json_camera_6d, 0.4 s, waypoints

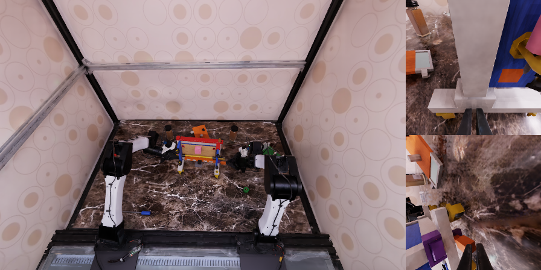R 146 157 979, -69 13 72, 57 71 41, 4. L -142 125 995, 94 30 18, -12 76 -64, 8. Camera 885, -1 -64 -77
{"right": {"position": [0.146, 0.157, 0.979], "rotation": [0.455, -0.689, 0.563, 0.568, 0.712, 0.412], "gripper": 0.004}, "left": {"position": [-0.142, 0.125, 0.995], "rotation": [0.325, -0.575, -0.751, -0.121, 0.762, -0.636], "gripper": 0.008}}

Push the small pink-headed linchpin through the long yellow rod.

{"right": {"position": [0.151, 0.160, 0.983], "rotation": [0.463, -0.689, 0.557, 0.587, 0.710, 0.390], "gripper": 0.004}, "left": {"position": [-0.142, 0.125, 0.995], "rotation": [0.325, -0.573, -0.752, -0.121, 0.763, -0.634], "gripper": 0.007}}
